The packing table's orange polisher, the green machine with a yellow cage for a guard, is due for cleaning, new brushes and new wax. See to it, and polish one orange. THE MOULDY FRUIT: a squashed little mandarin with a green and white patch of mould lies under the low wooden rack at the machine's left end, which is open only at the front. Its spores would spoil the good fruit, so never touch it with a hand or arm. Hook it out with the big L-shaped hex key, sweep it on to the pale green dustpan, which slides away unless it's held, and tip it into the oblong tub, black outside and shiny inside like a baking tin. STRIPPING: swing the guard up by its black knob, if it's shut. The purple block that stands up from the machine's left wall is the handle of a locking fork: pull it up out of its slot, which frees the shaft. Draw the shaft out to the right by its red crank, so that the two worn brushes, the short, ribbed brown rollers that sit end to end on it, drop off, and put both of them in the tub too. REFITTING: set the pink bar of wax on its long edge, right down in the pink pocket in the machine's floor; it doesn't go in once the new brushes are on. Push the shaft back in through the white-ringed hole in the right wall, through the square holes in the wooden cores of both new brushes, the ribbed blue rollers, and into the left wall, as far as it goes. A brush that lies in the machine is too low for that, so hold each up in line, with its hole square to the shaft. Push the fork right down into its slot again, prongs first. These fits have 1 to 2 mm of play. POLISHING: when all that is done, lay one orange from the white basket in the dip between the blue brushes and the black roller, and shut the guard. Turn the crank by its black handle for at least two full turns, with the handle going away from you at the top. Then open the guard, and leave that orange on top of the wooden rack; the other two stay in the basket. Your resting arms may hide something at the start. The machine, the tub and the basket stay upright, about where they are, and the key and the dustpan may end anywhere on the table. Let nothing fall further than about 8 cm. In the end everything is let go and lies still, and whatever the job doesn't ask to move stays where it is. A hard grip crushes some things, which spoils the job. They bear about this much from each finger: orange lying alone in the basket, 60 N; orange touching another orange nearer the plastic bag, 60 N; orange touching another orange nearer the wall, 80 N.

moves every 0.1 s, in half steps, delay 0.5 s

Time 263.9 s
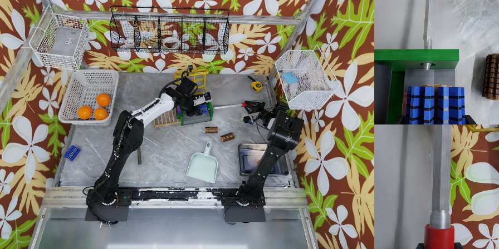C560 R583728415433521571496403524024 L520720398559578521520511403047

R503494503 L497480514505502496490
R503494501 L495480515
R503496501 L496482512
R503496501 L499484509
R503496501 L501484508
R503496501 L501484508
R503496501 L501484508
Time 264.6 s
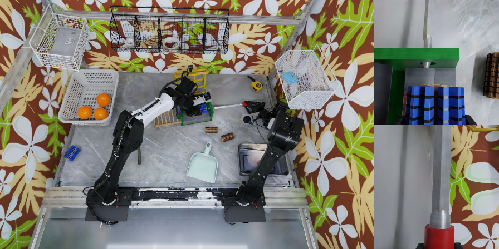C560 R583728416434521572495403524024 L520719398559578521520512403047

R503496501 L501486508
R503496501 L500488506
R503496501 L500490506
L499494503
L501494502
L501496502
